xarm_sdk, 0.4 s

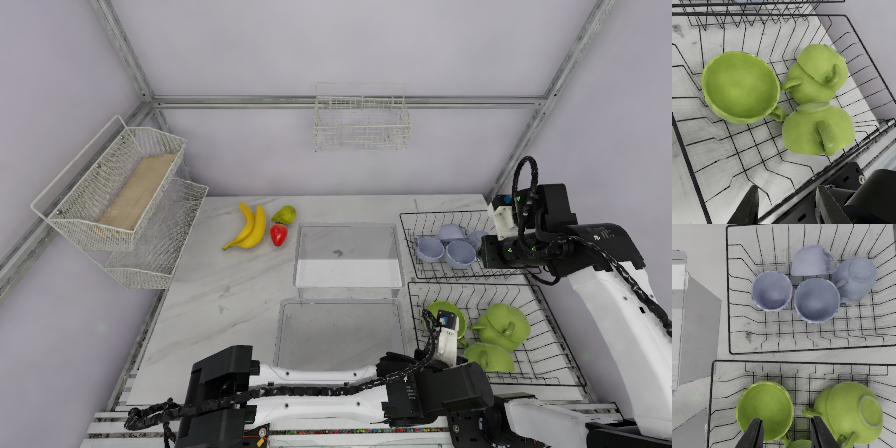R 297 -285 272, 51 0 -86, 0 -100 -1, 30. L 109 -188 171, 50 -59 -63, -44 -80 40, 33. Camera -55 59 796, 64 -1 -76, -1 -100 1
right.set_servo_cartesian([297.1, -285.5, 271.8, -179.5, -30.9, -0.4])
right.set_gripper_position(280)
left.set_servo_cartesian([109.2, -187.7, 170.6, 147.3, -41.5, -5.9])
left.set_gripper_position(304)

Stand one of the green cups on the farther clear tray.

right.set_servo_cartesian([297.2, -285.6, 271.8, -179.5, -30.9, -0.4])
right.set_gripper_position(277)
left.set_servo_cartesian([108.0, -224.3, 158.0, 143.5, -41.2, 5.0])
left.set_gripper_position(306)
